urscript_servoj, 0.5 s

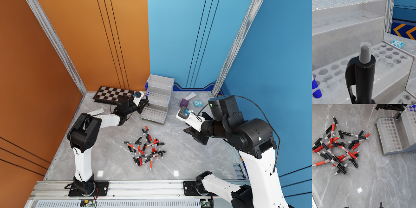R joints 25 62 107 -92 -14 -36, 156 -185 394, 48 49 -73, 85 -48 23, 28. L joints -23 116 69 41 29 6, 490 6 179, 60 -78 -14, -80 -60 -4, 10. Camera -126 -55 878, 65 0 -76, 0 -100 0
servoj([0.4415, 1.0837, 1.8663, -1.6098, -0.2385, -0.6209]) # right
rq_move(180) # right
servoj([-0.4094, 2.0271, 1.2056, 0.7188, 0.5071, 0.0987]) # left
rq_move(228) # left

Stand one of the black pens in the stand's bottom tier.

rq_move(181) # right
servoj([-0.4265, 2.1119, 1.2276, 0.7440, 0.4918, 0.1079]) # left
rq_move(245) # left
